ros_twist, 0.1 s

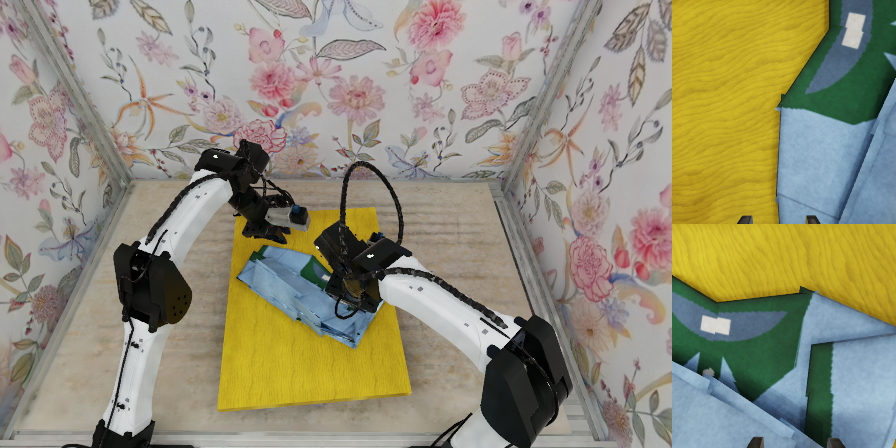R 289 -96 151, 38 8 -92, -35 -91 -22, 28. L 435 55 151, 1 -49 -87, -95 26 -15, 23. Camera -133 -64 877, 64 0 -77, 0 -100 0

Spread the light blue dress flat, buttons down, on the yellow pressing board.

right_twist: {linear: {x: -0.001, y: 0.001, z: 0.003}, angular: {x: 0.00, y: 0.00, z: 0.00}}
right_gripper: {position: 0.027}
left_twist: {linear: {x: 0.000, y: 0.000, z: 0.000}, angular: {x: 0.00, y: 0.00, z: 0.00}}
left_gripper: {position: 0.023}
